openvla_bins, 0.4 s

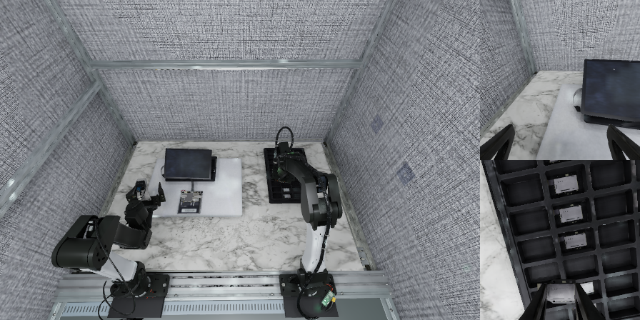R 203 92 1012, 7 37 93, 98 13 -13, 28. L -396 114 893, -21 -69 69, 97 -9 20, 93. Camera 902, 0 -63 -78

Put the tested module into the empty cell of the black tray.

139 135 134 122 121 118 63 128 128 128 128 128 128 255
